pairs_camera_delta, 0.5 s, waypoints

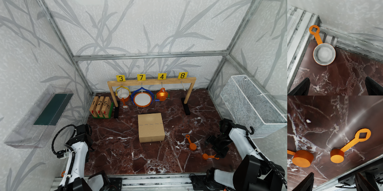R 416 346 734, -16 74 65, 63 59 -51, 65. L -392 360 719, -52 62 59, -34 -78 52, 90. Camera 869, -3 -65 -76

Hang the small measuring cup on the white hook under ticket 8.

R: position x=-1 y=+2 z=-3 rotation rx=-0.6 ry=-0.3 rz=+0.1 grip=+1 | L: position x=-9 y=+30 z=+4 rotation rx=-4.7 ry=+1.1 rz=-4.0 grip=+1
